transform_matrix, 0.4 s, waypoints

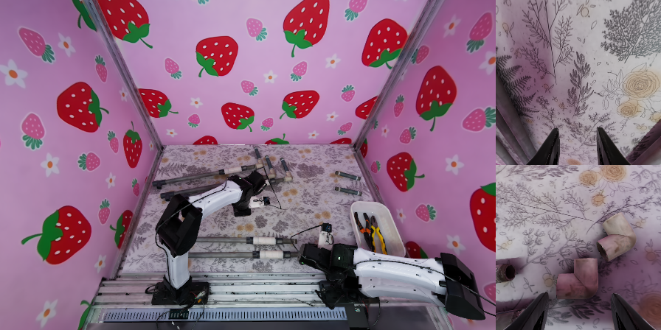R 137 -217 44, 56 -10 -82, -19 -98 -1, 63. L 308 92 67, 22 12 -97, -97 -11 -23, 36. Camera -133 45 894, 64 1 -77, -1 -100 -2
right matrix: 0.808 -0.189 0.557 0.137 -0.164 -0.982 -0.095 -0.217 0.565 -0.014 -0.825 0.044; gripper: 0.063
left matrix: 0.138 -0.966 0.220 0.308 -0.986 -0.114 0.119 0.092 -0.090 -0.233 -0.968 0.067; gripper: 0.036

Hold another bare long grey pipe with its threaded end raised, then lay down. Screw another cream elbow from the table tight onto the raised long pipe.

right gripper: 0.064
left matrix: 0.015 -0.999 -0.033 0.229 -0.999 -0.017 0.049 0.094 -0.049 0.033 -0.998 0.062
